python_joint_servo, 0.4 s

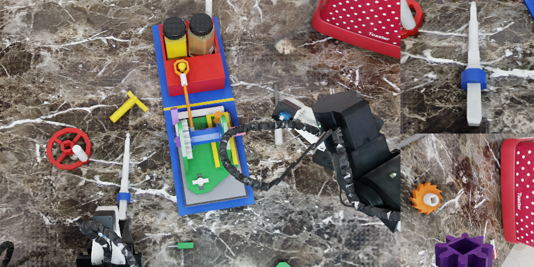R joints 30 63 45 -33 29 -45, 291 -227 154, 70 -14 -70, 62 -36 69, 21. L joints -93 81 25 -40 -57 -96, 131 148 42, 84 2 -55, 1 -100 -2, 28. Camera 1 -2 853, 36 1 -93, 0 -100 -1
right.servo_j([0.527, 1.107, 0.784, -0.584, 0.498, -0.787])
right.gripper.move(0.021)
left.servo_j([-1.623, 1.417, 0.437, -0.691, -1.002, -1.674])
left.gripper.move(0.028)

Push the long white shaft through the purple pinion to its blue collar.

right.servo_j([0.527, 1.107, 0.784, -0.584, 0.497, -0.787])
right.gripper.move(0.000)
left.servo_j([-1.477, 1.401, 0.351, -0.339, -1.001, -1.362])
